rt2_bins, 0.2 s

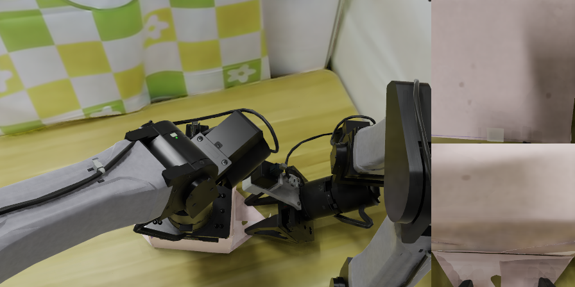R 206 -150 14, 25 79 -56, 95 -31 -1, 48. L 181 -49 94, 26 -6 -96, -31 -95 -2, 29. Camera -125 0 726, 55 -15 -82, -26 -97 0

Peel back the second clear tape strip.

0 128 128 128 127 128 128 122 132 127 126 137 155 127 174
